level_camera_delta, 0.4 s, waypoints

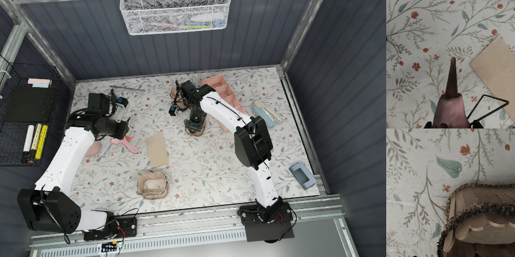R -18 852 456, -17 99 1, 26 4 97, 44. L -295 766 407, 13 90 41, 93 3 -36, 32. Camera 936, -2 88 47, 100 2 0

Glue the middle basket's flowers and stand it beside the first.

R490515506505500503499 L500500500500500500468
